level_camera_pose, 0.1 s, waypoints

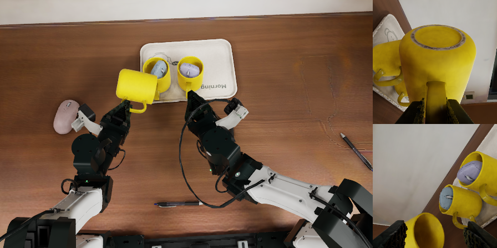R 24 708 323, -30 20 93, 43 90 -6, 49. L -160 733 324, 31 14 94, 28 -96 5, 14. Camera 907, 0 94 35, 100 1 0
R506677331470520593543590494049 L460683331531514594528404505014

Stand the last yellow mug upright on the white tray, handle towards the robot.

R505673326462513592527596498048 L466676336526504596512401501000
